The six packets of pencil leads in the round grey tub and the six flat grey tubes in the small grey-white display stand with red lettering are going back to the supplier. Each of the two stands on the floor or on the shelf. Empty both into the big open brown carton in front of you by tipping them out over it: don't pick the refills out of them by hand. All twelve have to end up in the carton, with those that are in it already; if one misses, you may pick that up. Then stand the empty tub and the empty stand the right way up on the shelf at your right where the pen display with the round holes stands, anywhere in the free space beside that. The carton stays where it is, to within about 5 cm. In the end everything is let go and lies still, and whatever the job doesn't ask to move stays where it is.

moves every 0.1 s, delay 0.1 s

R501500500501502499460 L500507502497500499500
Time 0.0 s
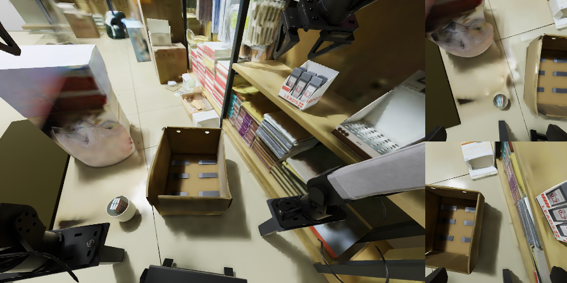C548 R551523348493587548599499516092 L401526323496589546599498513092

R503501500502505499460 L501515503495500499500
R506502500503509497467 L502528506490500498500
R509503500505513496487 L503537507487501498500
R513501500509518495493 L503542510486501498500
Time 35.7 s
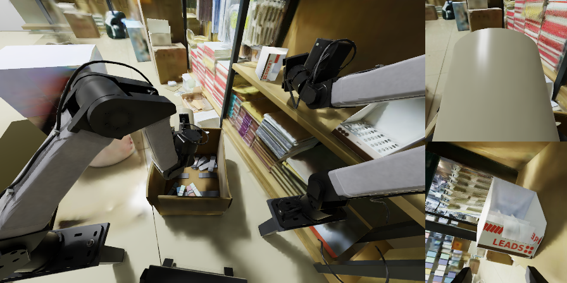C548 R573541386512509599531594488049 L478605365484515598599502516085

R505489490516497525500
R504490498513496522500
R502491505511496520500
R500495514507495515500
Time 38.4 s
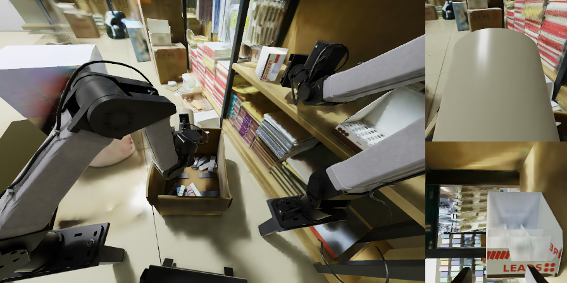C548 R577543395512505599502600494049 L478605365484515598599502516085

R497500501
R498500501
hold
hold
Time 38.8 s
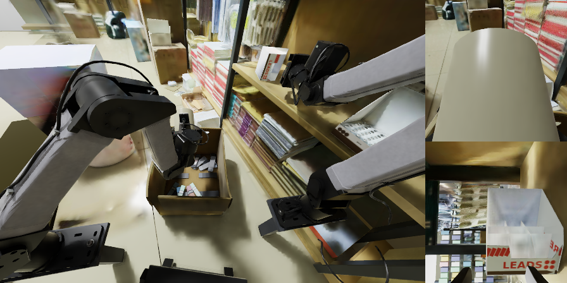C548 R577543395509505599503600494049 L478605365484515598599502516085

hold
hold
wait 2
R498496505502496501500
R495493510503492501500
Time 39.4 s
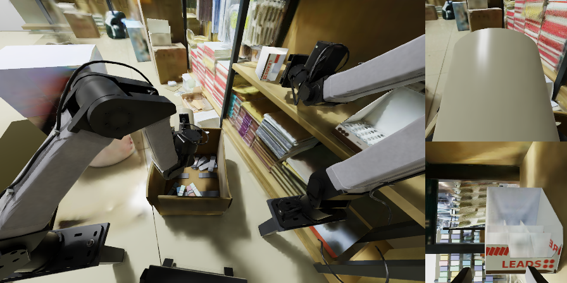C548 R576543396508506599503600494049 L478605365484515598599502516085

R495490518504488502500
R495486523506486503500
R498486528506485504500
R499488530505484505500
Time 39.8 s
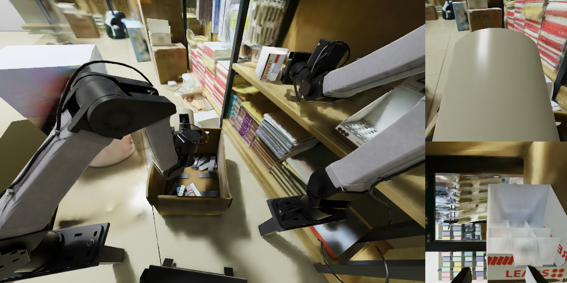C548 R577542402499505600503600495049 L478605365484515598599502516085

R499492528503485505500
R498496524501486505500
R495499518500488504500
R495503515498490504500
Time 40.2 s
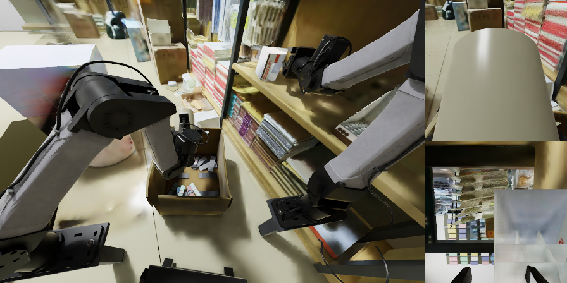C548 R579540412487502599501600498049 L478605365484515598599502516085

R496505512497492504500
R497505511497493504500
R498504510498494504500
R498504509498494504500
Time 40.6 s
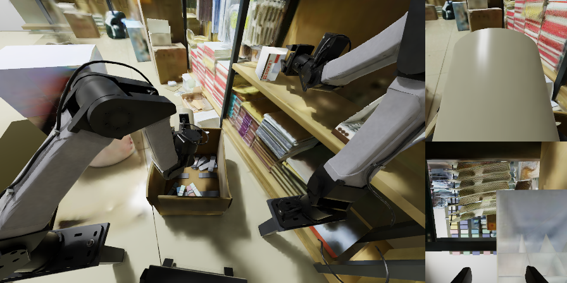C548 R579540416480502598500600498049 L478605365484515598599502516085

R498505506498495504500
R499504505498496503500
R500503506498497503500
R501503507498498503500
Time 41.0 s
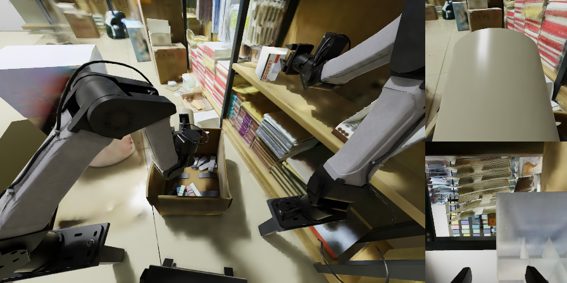C548 R579539419476501597499600498049 L478605365484515598599502516085

R500503504499499501500
R498503502499499500500
R498503500499499500460
R498503500499499500460
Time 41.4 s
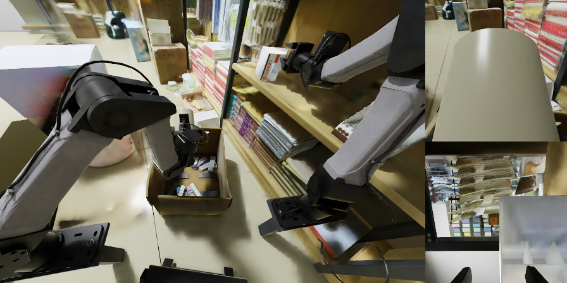C548 R579539420475501597499600499040 L478605365484515598599502516085

R498503501499499500470
R498504501499500500490
R499503501
R499503501
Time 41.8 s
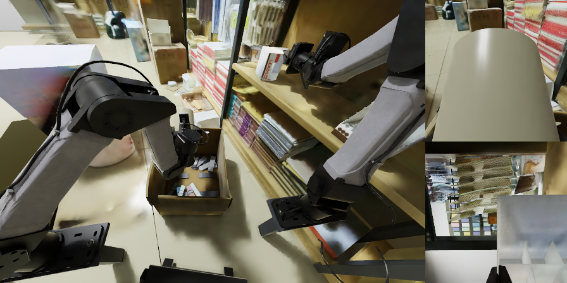C548 R579539420474501597499600499002 L478605365484515598599502516085

R499503501
R499503501
R499502501
R499502501
R499502501
R499503501
R499502501
R499502501
R499502501
R499502501
R499503501
R500502500
R500502500
R501502500
R500502500
R501502500
R500502500
R501502500
R500502500
R501502500
R500502500
R501502500
R500502500
R501502500
R500502500
R501502500
R501495500
R501488500
R499479500500501497499
R499470498501502493499
R498467496503504486499
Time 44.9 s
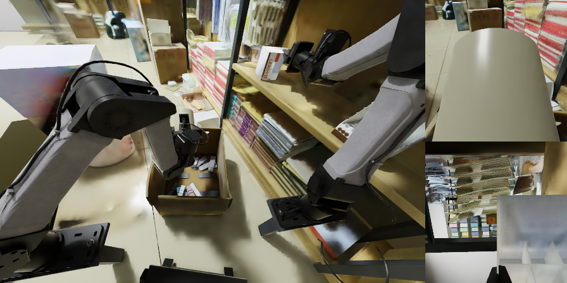C548 R579539421474504596500600496002 L478605365484515598599502516085

R496466492505505481499
R494467491507506476499
R493468491508507474499
R494470492508508472499
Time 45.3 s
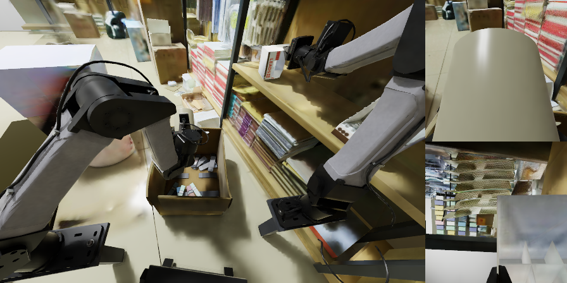C548 R578536421477508597517598496002 L478605365484515598599502516085

R496471491508509471499
R499474491507509470499
R500475491507510470499
R500478491506510470499
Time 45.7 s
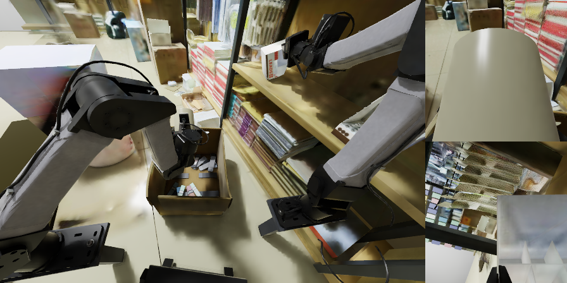C548 R575534420483510598543590499002 L478605365484515598599502516085

R500480491505509470499
R500483490504509470499
R501485490503509470499
R501488490501509470499
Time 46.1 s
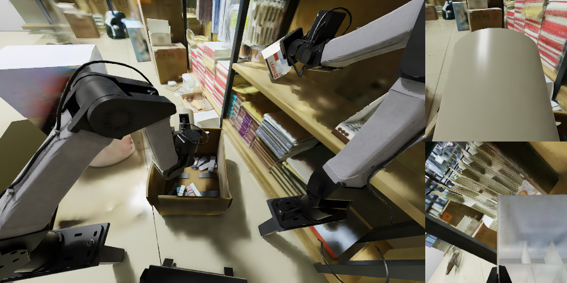C548 R574533420490511599566575498002 L478605365484515598599502516085

R501489489500509471499
R502490488499509471499
R503490488498509471499
R503489488498509471499
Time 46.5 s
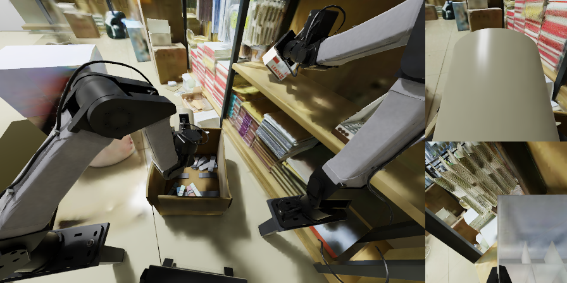C548 R573535419499516599584554493002 L478605365484515598599502516085

R502488488498509471499
R502486488498508472499
R502486488498508472499
R503486489499508475499
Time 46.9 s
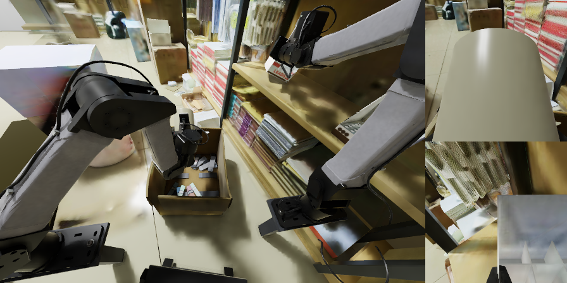C548 R572539418508522597595528486002 L478605365484515598599502516085

R504487489499507477499
R504489490500506482499
R504493491501506485499
R503492492501505491499
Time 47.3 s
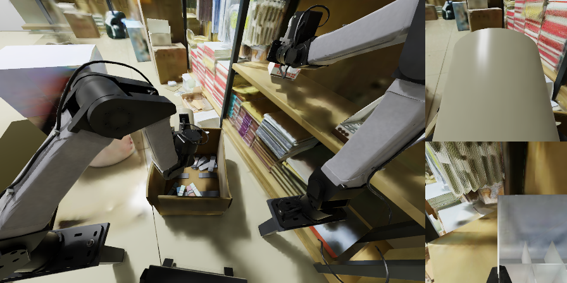C548 R571540417516523596598506482002 L478605365484515598599502516085

R502495492502504494499
R502499493502503496499
R502500493502503497499
R501502494503502499499
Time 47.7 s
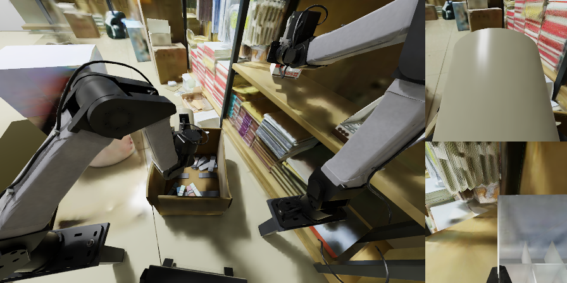C548 R572540417519524595598499481002 L478605365484515598599502516085

R501503494503502500499
R500503495504502500499
R500502495504502500499
R500500496504502500499
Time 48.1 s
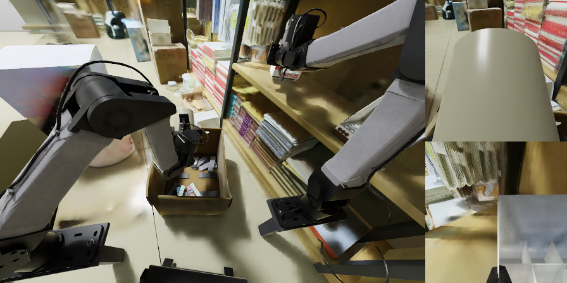C548 R572542416519524595598498481002 L478605365484515598599502516085

R500499496503502500499
R500499496503502500499
R500500496503502500499
R500500496503502500499
R500500496503502500499
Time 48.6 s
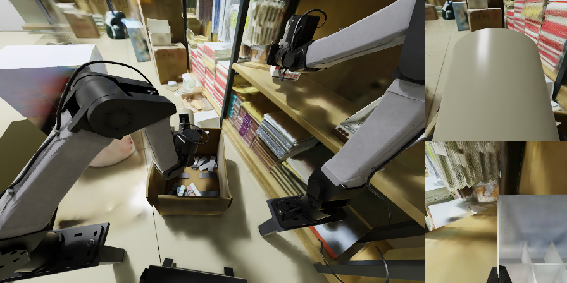C548 R572542416519523595598498481002 L478605365484515598599502516085

R500501496502502500499
R500501496502502500499
R500500497
R500499497
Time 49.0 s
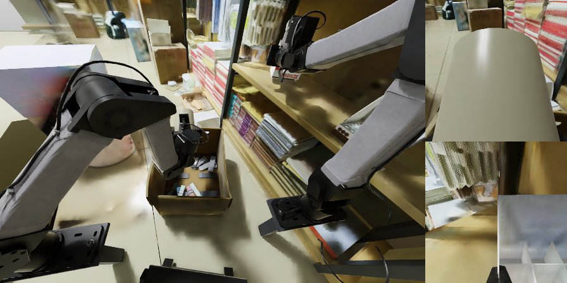C548 R572542416520522595598498480002 L478605365484515598599502516085

R500499497
R500499497
R499499497
R500499497
R499499498
R500498498
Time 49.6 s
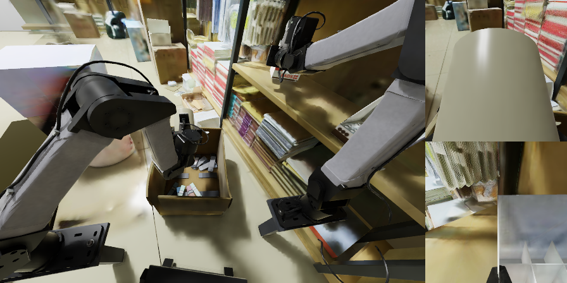C548 R572542416520522595598498480002 L478605365484515598599502516085

R500498498
R500498498
R500498498
R500498498
R500499498
R500498498
R500498498
R499498498
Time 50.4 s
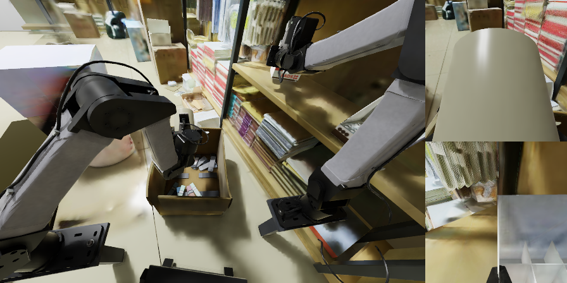C548 R572542416520522595598498479002 L478605365484515598599502516085

R499498498
R499501499
R499503500502501501499
R499506500
R499507501
R499508500501501502499
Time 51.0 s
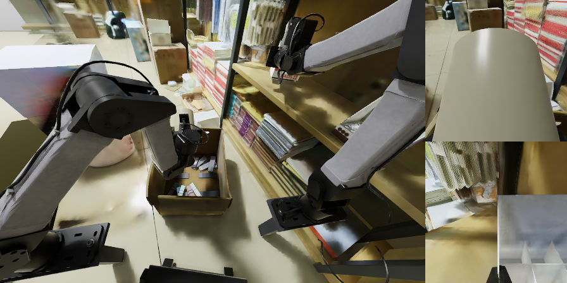C548 R572543416521521596598499479002 L478605365484515598599502516085

R500507500501501503499
R499508499502501503499
R499509499502501503499
R499510499502501503499
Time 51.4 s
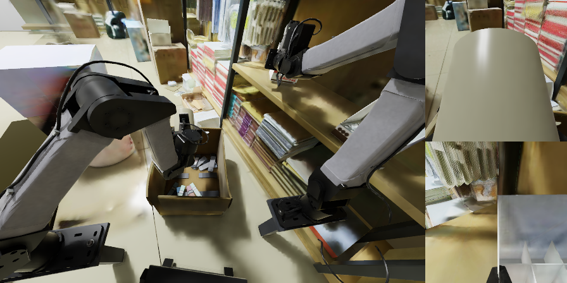C548 R572545416521521596598499479002 L478605365484515598599502516085

R499510500502501503499
R499506500502501503499
R499508500
R499512499
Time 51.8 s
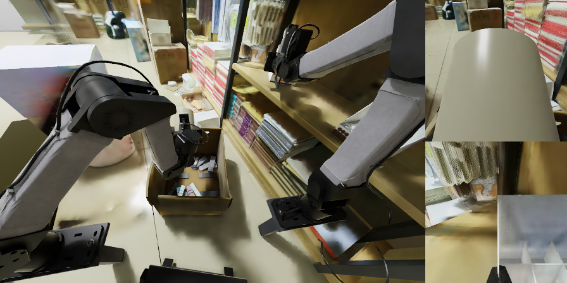C548 R572547416521519596598499479002 L478605365484515598599502516085

R499512499
R499515499
R499519499498501502499
R499519498497500502499
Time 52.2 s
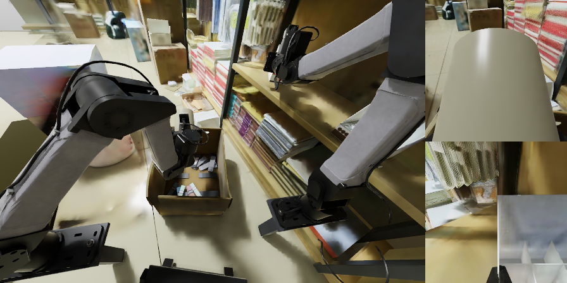C548 R572546416521517596598500478002 L478605365484515598599502516085

R499522498496500502499
R499526498495500502499
R499526498495500502499
R500500500500500500499
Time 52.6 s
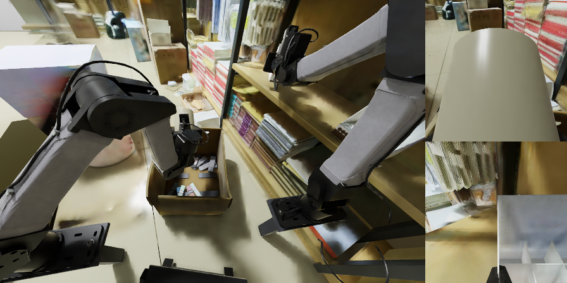C548 R572546416522514597597501478002 L478605365484515598599502516085

hold
hold
hold
R500501500500500500529 L501499502499501498490
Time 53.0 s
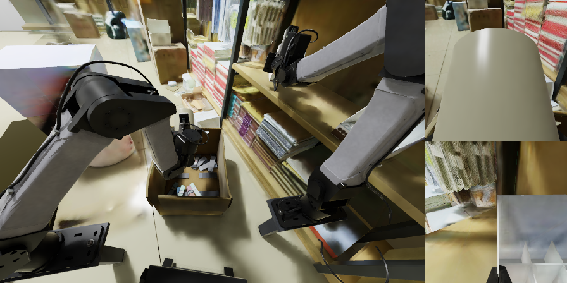C548 R572546416522513597597501478002 L478605365484515598599502516085

R500501500500500500529 L503499503497502496490
R498495491501501499520 L505497505494504493490
R497489482503502498500 L508493507491506489490
R495484471504501498500 L512484510489508484490
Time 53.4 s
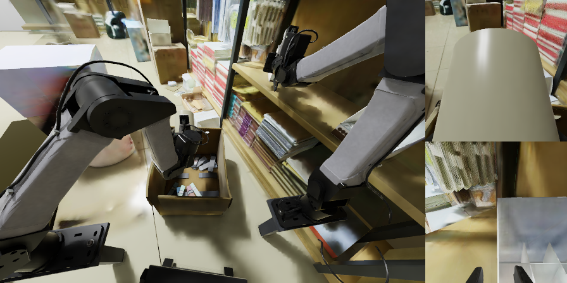C548 R572547415522514596597500477029 L478608364486520597599502514085

R494473464507500498500 L514476514487509479490
R492466461508498498500 L514476514485509477490
R489467459507497497500 L513481511482509477490
R484482464503493495539 L515485508480509478490
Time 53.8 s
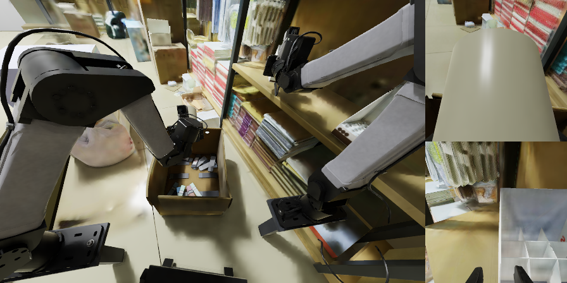C548 R569545405521512597598498479029 L481603367497533594599486508085

R480494470499490493539 L517484507479509478490
R479504474496488491540 L520478508480508477490
R477509474494487490524 L521472509481508476490
R474511472493485489514 L521468508481507476490
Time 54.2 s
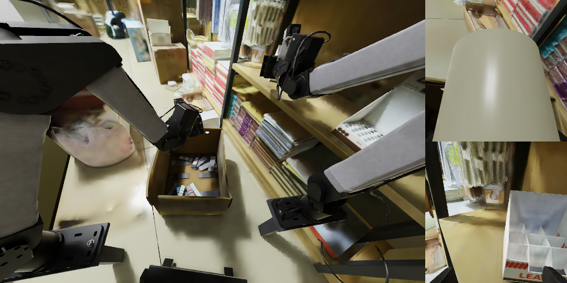C548 R564543396515511598599491486083 L484603368511552585595471506085

R473512471493484489500 L521467506480507476490
R471514468493483487500 L520466505480507476490
R469516466493481485500 L520464503479507476490
R467517464494479484500 L519462502479506477490
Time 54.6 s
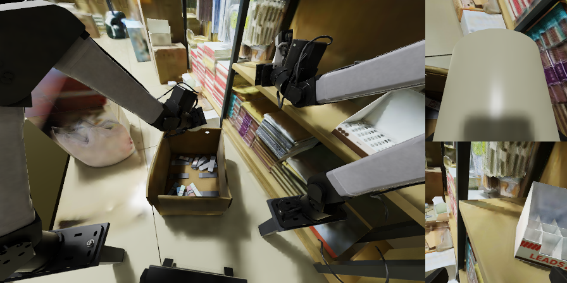C548 R557546387504516599598480500091 L489599369526565572589455509085

R468518463494479483500 L519459501479506477490
R468519463495479483500 L519456500480506477490
R468520463495478482500 L518455499480506477490
R468521462495478483500 L517453498479506477490
